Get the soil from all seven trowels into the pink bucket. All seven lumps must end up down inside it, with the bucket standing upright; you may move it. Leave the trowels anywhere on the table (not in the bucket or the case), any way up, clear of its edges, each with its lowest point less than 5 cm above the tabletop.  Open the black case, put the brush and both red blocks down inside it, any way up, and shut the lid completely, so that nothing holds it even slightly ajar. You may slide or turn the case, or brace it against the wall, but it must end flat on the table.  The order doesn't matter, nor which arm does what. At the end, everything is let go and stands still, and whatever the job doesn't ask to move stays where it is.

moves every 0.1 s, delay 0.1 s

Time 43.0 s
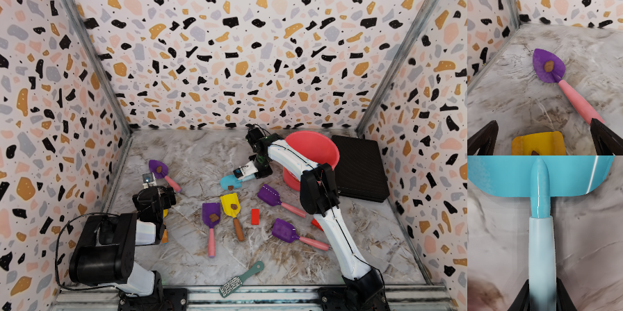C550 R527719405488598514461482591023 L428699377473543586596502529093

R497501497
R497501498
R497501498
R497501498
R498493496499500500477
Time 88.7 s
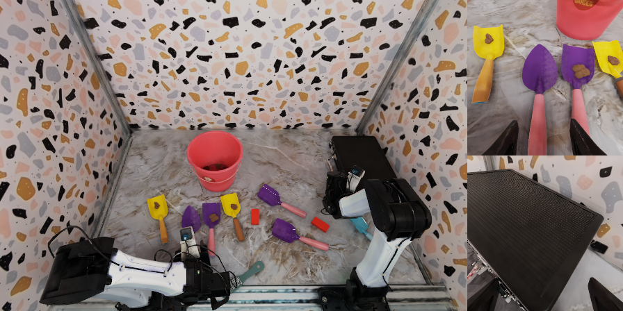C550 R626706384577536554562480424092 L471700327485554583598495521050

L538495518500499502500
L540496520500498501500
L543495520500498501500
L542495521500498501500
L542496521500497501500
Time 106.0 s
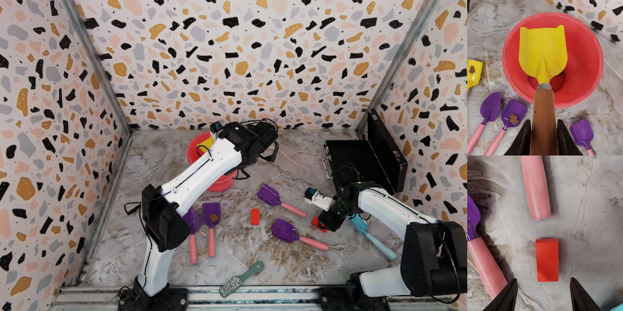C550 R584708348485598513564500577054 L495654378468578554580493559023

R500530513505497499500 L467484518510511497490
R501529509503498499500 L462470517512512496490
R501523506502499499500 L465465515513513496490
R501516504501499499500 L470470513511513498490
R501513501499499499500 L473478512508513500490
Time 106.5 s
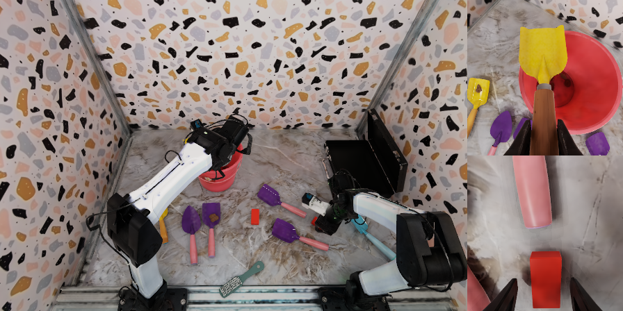C550 R584716349485598514562499578054 L480654381471576558584491553023

R501508501499500499486 L473481513507513501490
R501507500499500499486 L470480513508514501490
R501506500499500499486 L469478514510515501490
R501506500499500499493 L469475515512516500490
R501506500499500499490 L471476519514517500490
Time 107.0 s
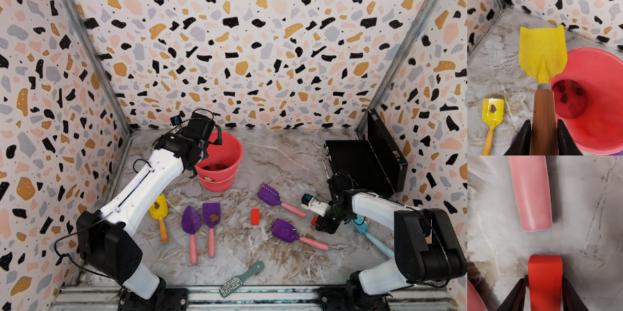C550 R584718349485598514562499579036 L462653384476573564590492543023

R501506500499500499493 L473478522515518501490
R502494500500500499469 L475486526516519502490
R502482499500500499471 L478491529517520503490
R502472500500500499473 L481493530518520504490
R501460502501500499473 L487496532519519504490
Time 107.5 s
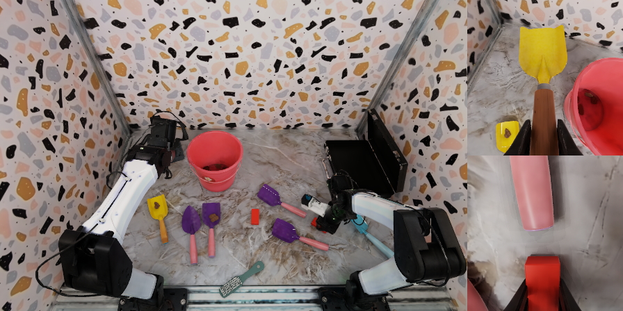C550 R584718348485598512562500579028 L446657389484569570595492530023

R501453503502500499473 L493497533520519504490
R501453500 L496499533520518504490
R502467496 L501503533519517504490
R502480494 L505509535517515504490
R502490493 L507514534516514504490
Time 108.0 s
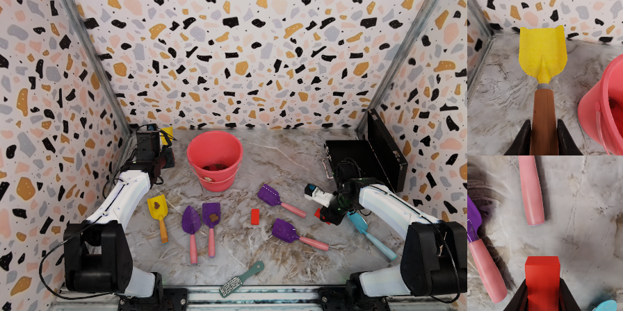C550 R584704351485598515562497579028 L439667394491563577599495516023

R502492496 L509515533516514503490
R502491500 L508514532516513503490
R501491502 L508511532517513503490
R501492503 L508510532517513503490
R501493503 L508511532516513502490
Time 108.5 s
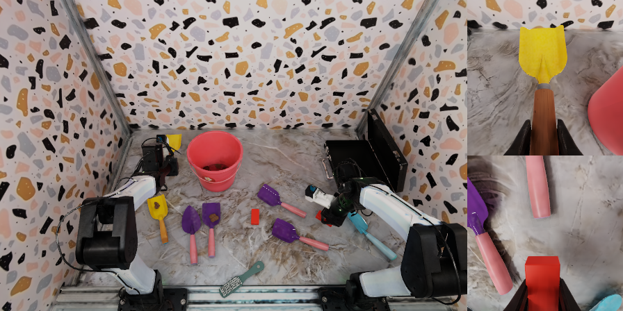C550 R584703349485598512562499579028 L441687402500560580600498502023

R500497502 L508512531516513502490
L508514529515512502490
L507516526514511502490
L507515524513510502490
L506516520512508502490
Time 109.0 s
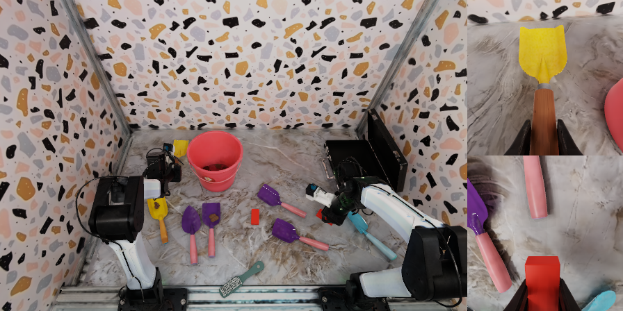C550 R584702349486598514562498578028 L442703408507558581600500492023

L505518517510507501490
L504513514510506501490
L504510510508505500490
L504506507506504500490
L504501506505504499490
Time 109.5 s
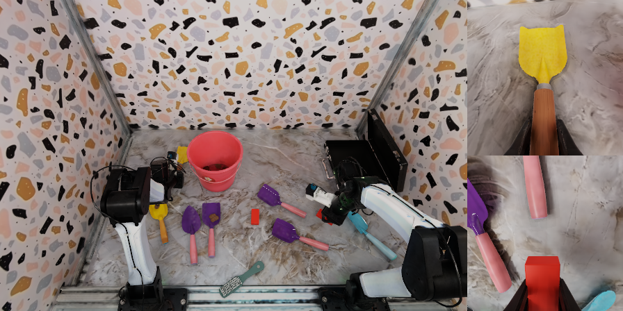C550 R584702349486598514562498578028 L442716410509557582599501488023

L504501504503503499490
L504500503502503499528
L504500502502503499528
L504500502502503499524
L504500502502503499500
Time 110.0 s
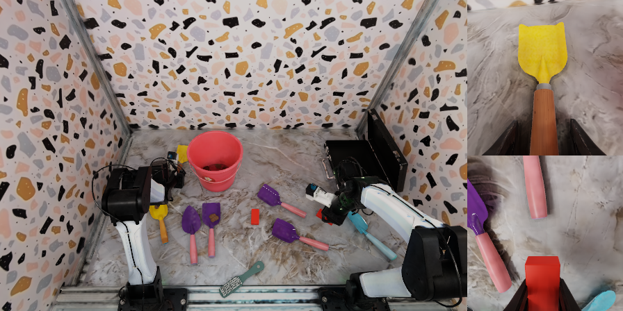C550 R584702349486598514562498578029 L442716411510556582599501487049

L503499502502503499500
L503499502
L499484501
L495470500
L493462499
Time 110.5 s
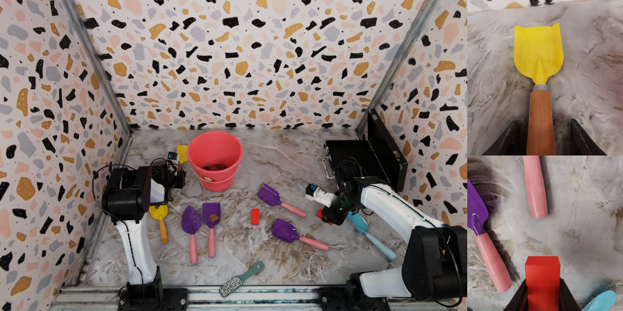C550 R584702349486598514562498578029 L443716411512555583599500485050

L490451493502499501500
L490446487502498501500
L491450482
L501466471500496501490
L512482463500496500490
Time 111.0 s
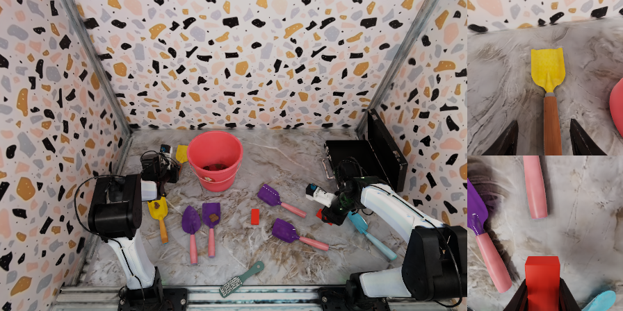C550 R584702349486598514562498578029 L439702408511553584599501486050

L518493459500494500494
L521493461500494500500
L518487466503493500500
L515483469504492500500
L514484468504491500500
